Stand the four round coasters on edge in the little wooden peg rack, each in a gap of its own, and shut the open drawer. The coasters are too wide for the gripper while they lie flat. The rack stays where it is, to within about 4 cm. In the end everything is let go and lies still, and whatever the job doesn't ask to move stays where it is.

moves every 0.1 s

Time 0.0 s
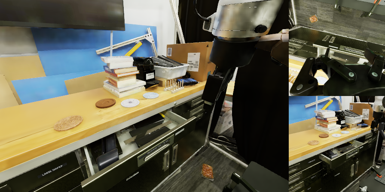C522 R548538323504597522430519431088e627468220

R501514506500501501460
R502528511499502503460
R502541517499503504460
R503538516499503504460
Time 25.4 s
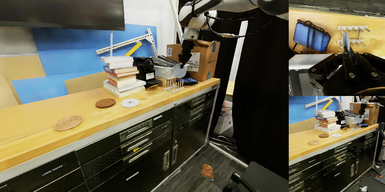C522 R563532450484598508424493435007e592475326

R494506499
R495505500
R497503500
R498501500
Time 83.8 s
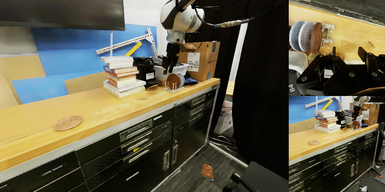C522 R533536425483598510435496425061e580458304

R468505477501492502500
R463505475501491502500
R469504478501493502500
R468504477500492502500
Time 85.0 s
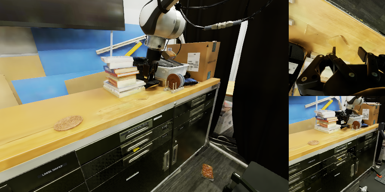C522 R503542406479597507455497411061e575456298

R465504479500492503500
R461505477500491503500
R467504481500493503500
R465504481500493503500
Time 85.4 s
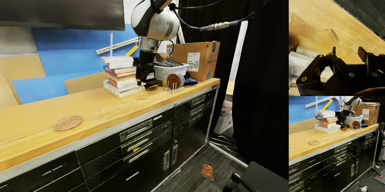C522 R493544399477597506463497407061e574456297

R463505481500492503500
R459506479500491503500
R465506484500493503500
R463508484500493503500
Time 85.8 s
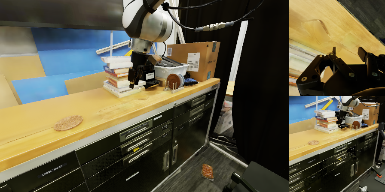C522 R483545392475597505471497404061e572456296

R461509484499492503500
R457510482499491503500
R464508487499493503500
R461507487499493503500
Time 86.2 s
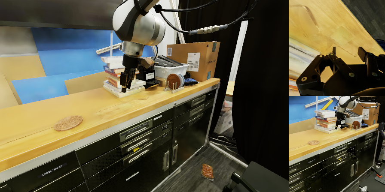C522 R474547386474597503479497402061e569457297

R459507488500492503500
R454507486500491503500
R460505490500493502500
R458506490499493502500
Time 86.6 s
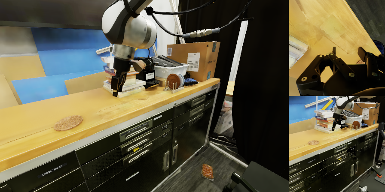C522 R464549379473596501487498401061e566459297

R457506490500492502500
R453507488500491503500
R460506492500493502500
R458507491499493502500
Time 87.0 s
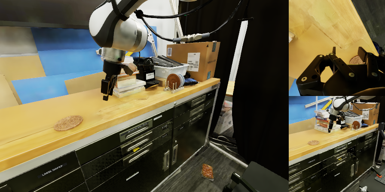C522 R454551373472596500496498400061e562461298

R456507490499492502500
R455507489499492502500
R452508487499491502500
R451508486500491502500
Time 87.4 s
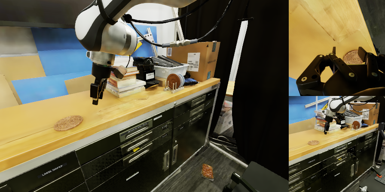C522 R443553367471596498504499400061e557464300

R452508487499491502500
R451508486499491503500
R451508486499491503500
R453508487499492502500
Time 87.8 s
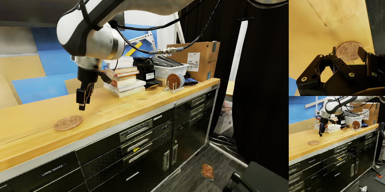C522 R431555359469595496514500401061e552469301

R452508487499491502500
R452508486499491502500
R455508487498492501500
R466506493498494500500
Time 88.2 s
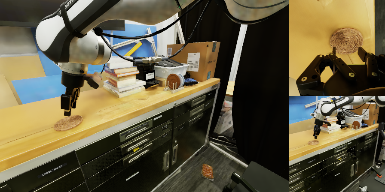C522 R419558353468595494523502403061e545474302

R471505496497495500500
R476504498497496500500
R478504498497496500500
R480504498498496500500
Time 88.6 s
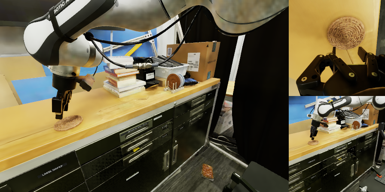C522 R413559350467594493527502404061e541479303

R482503498498497500500
R485503499497498499500
R487503500497498499500
R488502501497498499500
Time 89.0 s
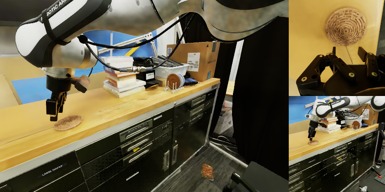C522 R409559348467594492530503405061e538482303

R489503501497498499500
R490503501497498499500
R493503502
R495502504
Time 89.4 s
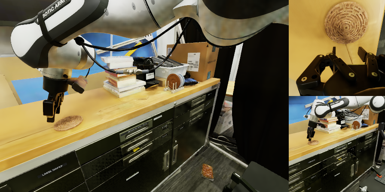C522 R407560347467594492532503405061e537484303

R497501505
R498501505
R498501504
R499501504
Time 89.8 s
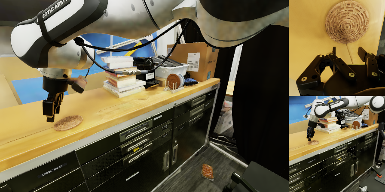C522 R406560347467594492532503405061e536484303

R499502504
R499502504
R499502504
R499502504
R499501504
R498500504
R498499504
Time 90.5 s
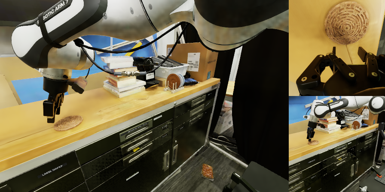C522 R406561347469594490533501405061e536486303

R498497504
R499496504
R499496504
R500496503
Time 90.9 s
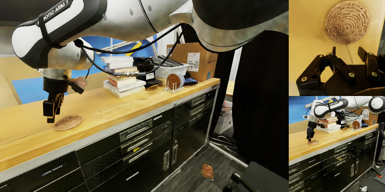C522 R406561347469594490533501405061e535486304

R500497503
R500497503
R495501502499501501500
R489506501499502501500
R485510500
R482512500499503501500
R484513501499504501500
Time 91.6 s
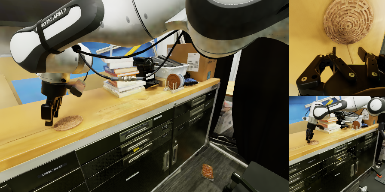C522 R403564346469594489533500406061e534489304

R487512503500504501500
R491510505500504501500
R494509506500504501500
R505504510500505502500
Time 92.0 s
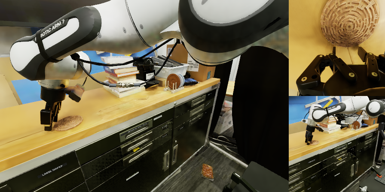C522 R402569346469594488533499406061e532492304

R516500515501505502500
R527498519501510502500
R537496520500514501500
R545497518500519500500
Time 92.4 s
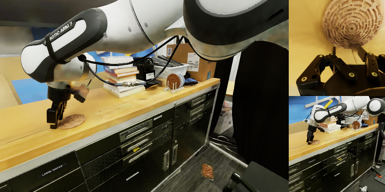C522 R405569351467594492527501404061e535489305

R550497516499522499500
R552497514499526499500
R553497512499529500500
R551497510499531500500
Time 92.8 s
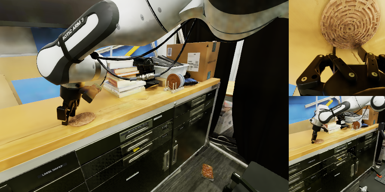C522 R415569356466594499505501400061e540480304

R550497508499532500500
R547497506499533500500
R543496504499533500500
R540496503500533501500
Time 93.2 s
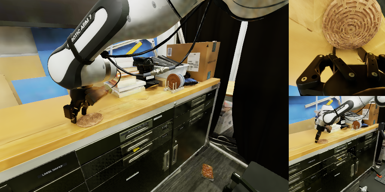C522 R424570359467594508476500403061e544473299

R538496503500533501500
R533496500501525501500
R530496497501518501500
R525496495500511501500
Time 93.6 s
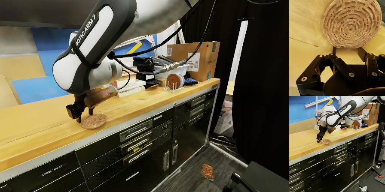C522 R431570360470594515456500410061e546469295

R522496495500508501500
R518496497500506501500
R515496498501505501500
R511485499501504501500
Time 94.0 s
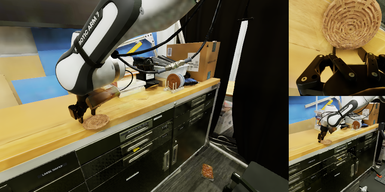C522 R433570359471594515454500411061e548467294

R509473500501504501500
R513466497496505507500
R519463493492506512500
R529466488486507517500
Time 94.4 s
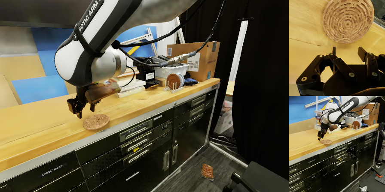C522 R433563358465593513451493413061e552464293

R536470485484507521500
R544475484484508522527
R548479482484508522527
R550483481484509521524
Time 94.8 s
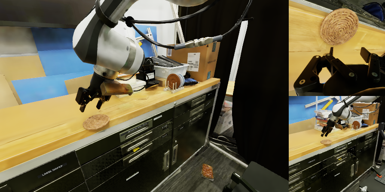C522 R442557354446584497451466420076e562458292

R551486480485510521515
R549491482485511520506
R548494482485511520500
R544498482484511519500
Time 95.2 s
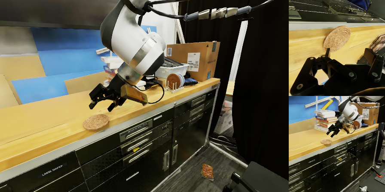C522 R453556350429570490453442433087e571453287

R540499483484511520500
R534502485484512520500
R529503487484512520500
R524506490484513520500
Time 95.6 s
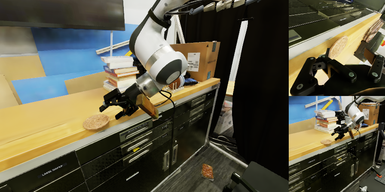C522 R461559346416553487460423450087e575452286

R520507494484514520500
R513508497484515520500
R508509500484516520500
R500511504485516520500
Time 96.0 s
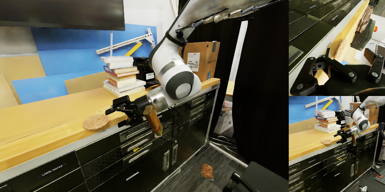C522 R464563343406534491470410469087e575452289

R495512507485517520500
R489512510485517520500
R485511513485518520500
R483507514487517519500
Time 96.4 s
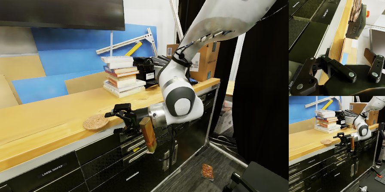C522 R460567343401515502484402487087e571456296

R483504514489515516500
R484501513491512513500
R485498513493510511500
R488496513496508508500
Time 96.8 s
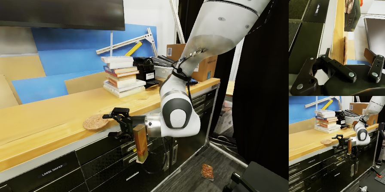C522 R456568344401504510495400497087e568461303

R490496512497507505468
R490496511498506504468
R489495511499505503471
R489495510499505503480
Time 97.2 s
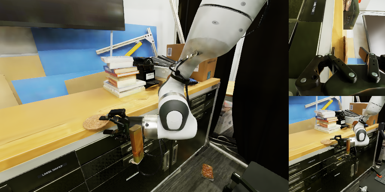C522 R453568345401502512498400499061e567462304

R490496510499504503490
R493498509499504502500
R495499509499504502500
R497499508499504502500
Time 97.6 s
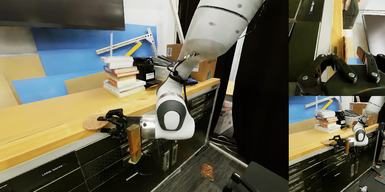C522 R452568345401501512499400499055e566463305

R498498508499504502500
R498497507499504502500
R498497508500504502500
R498496507500504502500
R498497508500504502500
R498497507499504502500
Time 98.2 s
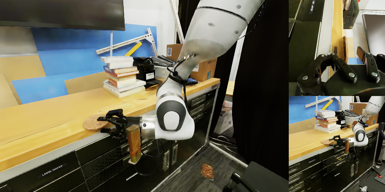C522 R452568345401501513499400499055e566463305

R498497507499504502500
R498497507499504502500
R498496507499504502500
R498496507500504502500
R499497506
R499498505
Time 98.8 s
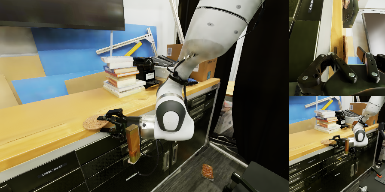C522 R451568346401501514499400500055e566463305

R499498505
R499498505
R499498505
R499498505
R499499504
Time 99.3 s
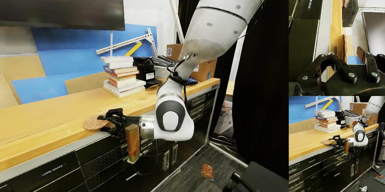C522 R451567346401500516500400499055e566463305

R500499502
hold
hold
hold
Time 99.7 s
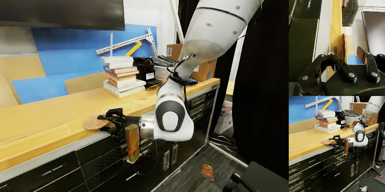C522 R451567347401499516500400499055e566463305

R500500500500500500460
R500500500500500500460
R500500500500500500460
R500500500500500500460
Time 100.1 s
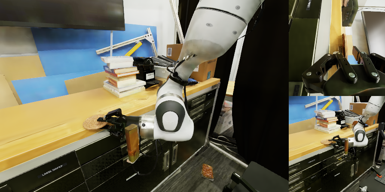C522 R451567347401499516500400499029e566463305

R500500500500500500467
R500500500500500500476
R500500500500500500485
R500500500500500500491
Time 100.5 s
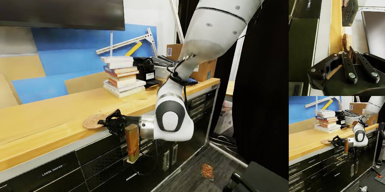C522 R451567347401499516500400499010e566463305

R500500500500500500491
R500500500500500500491
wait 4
R500485504501496495491
R499471507503491490491
R501462512506486484491
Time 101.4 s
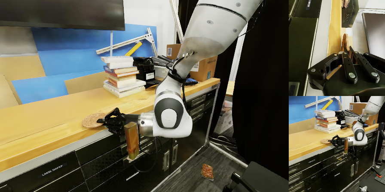C522 R450565348401502512497400497010e567462304

R504454518507483480491
R511453526509483477491
R517456532509484476491
R523461538510485476491
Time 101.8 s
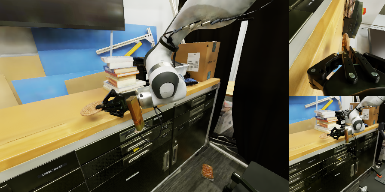C522 R450552354402520494481403485010e571456296

R528466543511486476491
R532472545510489478491
R534477546509491480491
R534480544509493481491
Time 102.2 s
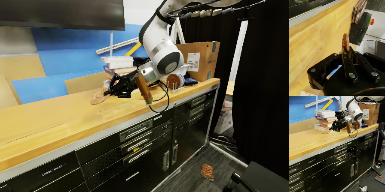C522 R457543365410540483466411470010e574454294

R536482541509494483491
R537481539508494484491
R539481538507495485491
R533484530505496488491
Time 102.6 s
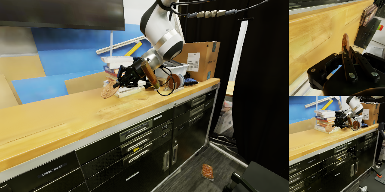C522 R465538376418554481457419460010e576454295

R534485530505497489491
R537486531506497488491
R541486535507497486491
R535487530505498489491
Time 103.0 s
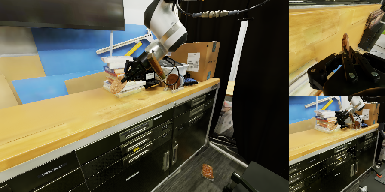C522 R474535383424562481452427452010e577454296

R536487531505499489491
R538489532505499488491
R543489535506499487491
R536491531505500489491
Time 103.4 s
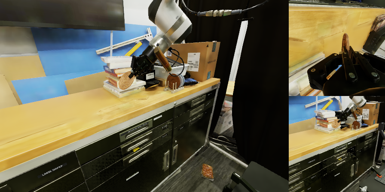C522 R483531390430570483448434446010e579455297

R537491532505500489491
R540492533505500488491
R544491536506500486491
R537492532505501489491
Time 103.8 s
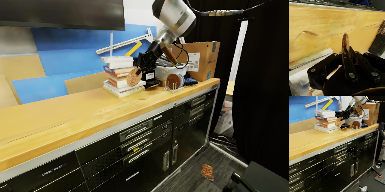C522 R492529398437576486444442441010e579455298

R539492532505502489491
R541493533506502488491
R547493536507502486491
R540493530505502488491
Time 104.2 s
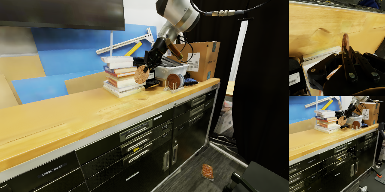C522 R501527405444582490440451437010e580456300

R541493531505503488491
R543493532506503487491
R548493535507503485491
R541494530506503488491
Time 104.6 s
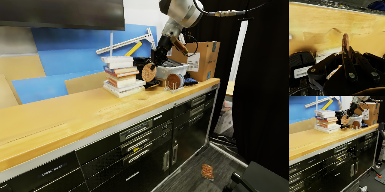C522 R511526412453588495436461434010e581456301

R542494530506504487491
R545495531507505486491
R546495531507505485491
R549494533508505483491
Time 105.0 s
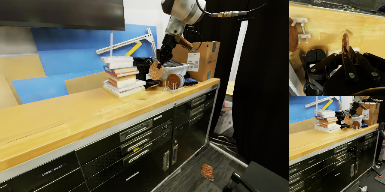C522 R521525418463593501431473432010e581457302

R551495534508506482491
R546495530507506484491
R545497530507506483491
R544498529507506483491
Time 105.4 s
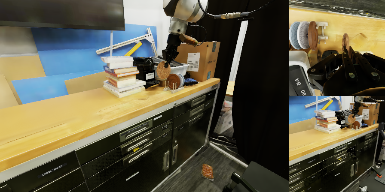C522 R533526425477597507427488433010e581458304

R540498528507506485491
R534501525506505489491
R528504523505504493491
R524505521504504495491
